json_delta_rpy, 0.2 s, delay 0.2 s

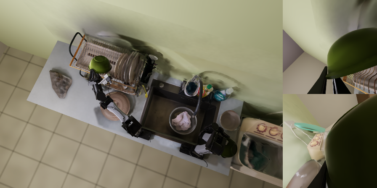R 200 -448 98, 1 -99 -12, -82 6 -56, 14. L 274 645 447, 79 52 34, 45 -11 -89, 14. Camera -6 209 1535, 21 7 -97, 33 -94 0

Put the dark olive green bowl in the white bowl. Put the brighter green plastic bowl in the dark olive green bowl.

{"right": {"position": {"x": 12.6, "y": 7.1, "z": 9.0}, "rotation": {"roll": 0.5, "pitch": 10.1, "yaw": 2.7}, "grip": 0.00}, "left": {"position": {"x": 5.5, "y": -17.9, "z": 27.6}, "rotation": {"roll": -7.9, "pitch": -6.4, "yaw": 3.8}, "grip": 0.00}}
